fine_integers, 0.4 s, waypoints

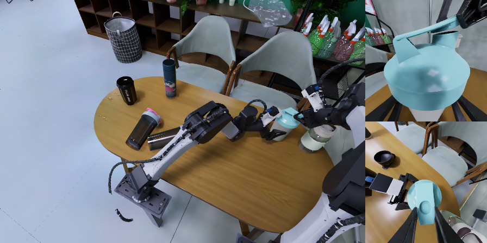R 505 -206 183, 50 46 -73, 70 -71 3, 33. L 521 -169 79, 48 -88 -4, -88 -48 0, 80. Camera -119 3 714, 56 28 -78, 46 -89 0
50517,-20569,18317,-25005,-10496,-10033,3324,52106,-16913,7911,16001,-9552,15429,7953

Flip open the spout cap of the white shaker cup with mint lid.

51142,-19485,19748,-24660,-10551,-10635,3084,51989,-16935,7330,16060,-9580,15220,4630
